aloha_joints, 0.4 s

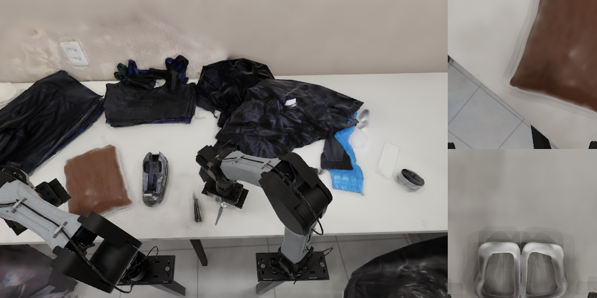R joints 42 101 59 -48 0 66, 215 -35 24, -1 0 -100, -41 -91 1, 92. L joints 63 70 67 -69 7 20, 135 445 194, 25 21 -95, 67 -75 1, 91. Camera -120 -30 865, 54 0 -84, -2 -100 -1
[1.097, 1.228, 1.178, -1.211, 0.124, 0.345, 0.99, 0.730, 1.769, 1.027, -0.842, -0.008, 1.156, 0.99]

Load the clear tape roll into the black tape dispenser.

[1.097, 1.228, 1.178, -1.211, 0.124, 0.345, 1.00, 0.723, 1.726, 1.075, -0.908, -0.007, 1.156, 1.00]
